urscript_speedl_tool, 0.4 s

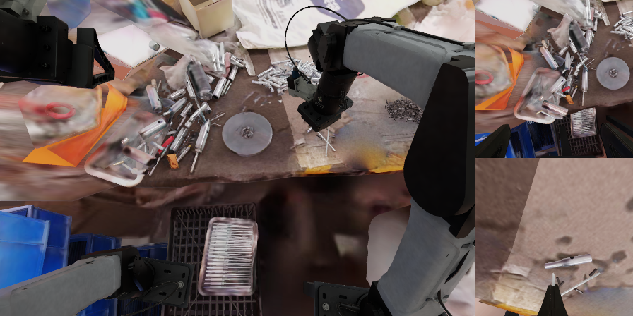R 164 511 310, 1 100 -2, 83 1 56, 1. L -244 244 255, 6 88 47, 99 1 -13, 92. Camera 545, -5 91 41, 100 6 0

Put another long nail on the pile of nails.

speedl(in_tool([0.001, 0.001, -0.034, 0.00, 0.00, 0.00]), a=5) # right
rq_move(255) # right
speedl(in_tool([0.000, 0.000, 0.000, 0.00, 0.00, 0.00]), a=5) # left
rq_move(0) # left
